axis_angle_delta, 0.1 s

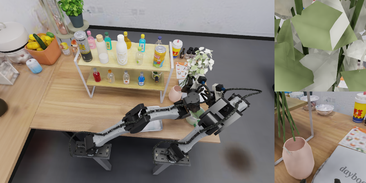R 338 -406 182, 76 61 -24, 62 -78 -1, 30. L 371 -299 283, 99 1 15, 4 -99 -16, 18. Camera -193 -22 932, 56 2 -83, 7 -100 3

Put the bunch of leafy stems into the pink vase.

right position: 0.0 0.0 0.0; rotation: 0.64 -0.77 -0.05 0.1; gripper: 3.0
left position: 1.1 1.4 -0.5; rotation: -0.70 -0.13 0.70 5.0; gripper: 1.1
